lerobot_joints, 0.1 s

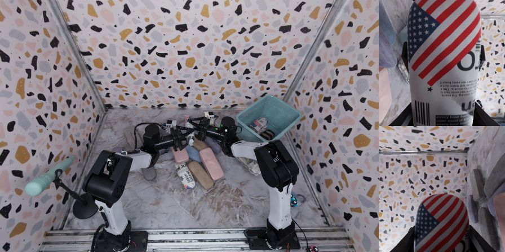R joints 25 119 69 49 -43 91, 444 30 200, 38 93 0, -2 0 -100, 61. L joints -20 105 51 49 51 -89, 382 28 201, 33 -95 -3, 4 -2 100, 62. Camera -130 58 878, 64 -3 -77, -2 -100 2
{"right_j1.pos": 25.1, "right_j2.pos": 118.6, "right_j3.pos": 69.1, "right_j4.pos": 48.9, "right_j5.pos": -43.2, "right_j6.pos": 91.0, "right_grip.pos": 65, "left_j1.pos": -19.7, "left_j2.pos": 104.7, "left_j3.pos": 51.1, "left_j4.pos": 49.3, "left_j5.pos": 51.1, "left_j6.pos": -89.1, "left_grip.pos": 65}

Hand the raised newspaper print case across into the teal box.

{"right_j1.pos": 25.0, "right_j2.pos": 118.6, "right_j3.pos": 69.0, "right_j4.pos": 48.6, "right_j5.pos": -43.1, "right_j6.pos": 91.5, "right_grip.pos": 21, "left_j1.pos": -19.8, "left_j2.pos": 104.7, "left_j3.pos": 51.3, "left_j4.pos": 49.2, "left_j5.pos": 50.9, "left_j6.pos": -88.9, "left_grip.pos": 92}
